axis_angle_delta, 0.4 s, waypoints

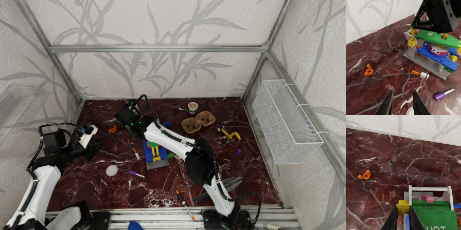R 398 99 199, 72 16 -68, 22 -97 1, 17. L 284 250 201, 65 -57 -50, -66 -75 1, 28. Camera -121 -72 892, 63 0 -78, -1 -100 0

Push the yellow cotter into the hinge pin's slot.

right position: 0.0 -0.1 -0.5; rotation: 0.28 0.92 0.26 0.2; gripper: 0.0
left position: 0.0 0.0 0.1; rotation: 0.06 -0.08 1.00 0.3; gripper: 2.8
